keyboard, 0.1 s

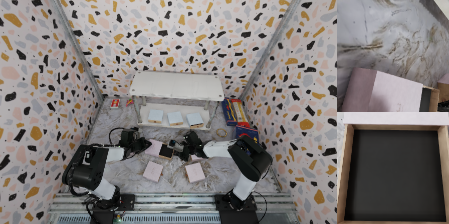R 59 850 379, -63 76 17, 26 0 97, 9. L -99 820 425, 66 59 46, 64 -76 6, 4. Camera 870, 1 77 64, 100 -2 0

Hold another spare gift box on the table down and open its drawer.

R> z15
